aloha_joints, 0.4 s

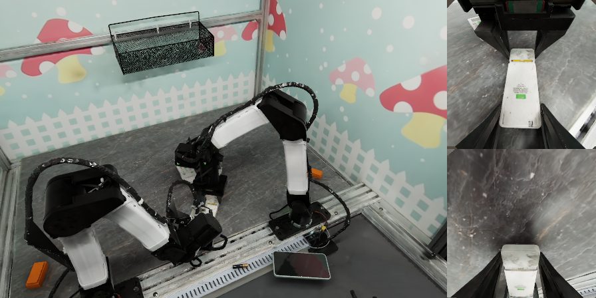R joints 50 101 62 -51 0 88, 193 -79 22, 0 -2 -100, -61 -79 1, 54. L joints -92 94 27 16 -41 -39, 103 -9 15, 65 -48 -59, -60 -80 -1, 54. Camera -416 156 759, 71 -33 -63, -43 -90 -1
[-1.604, 1.640, 0.467, 0.272, -0.718, -0.682, 0.58, 0.866, 1.771, 1.083, -0.883, 0.006, 1.529, 0.57]

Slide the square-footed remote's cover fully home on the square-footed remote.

[-1.604, 1.640, 0.467, 0.271, -0.718, -0.686, 0.15, 0.914, 1.792, 1.069, -0.858, -0.005, 1.574, 0.51]
